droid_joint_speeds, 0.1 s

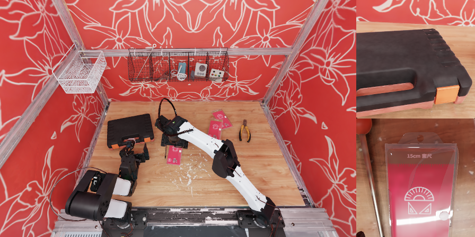R joints 51 146 142 -79 9 57, 345 78 69, 21 0 -98, -12 -99 -2, 93. L joints -10 82 5 62 -13 -4, 323 286 90, 97 7 -24, 8 -100 2, 93. Camera -133 58 875, 64 0 -77, 0 -100 -1

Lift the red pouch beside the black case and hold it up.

[0.03, 0.11, -0.02, 0.06, 0.13, 0.04, 0.00, 0.00, 0.00, 0.00, 0.00, 0.00, 0.00, 0.00]
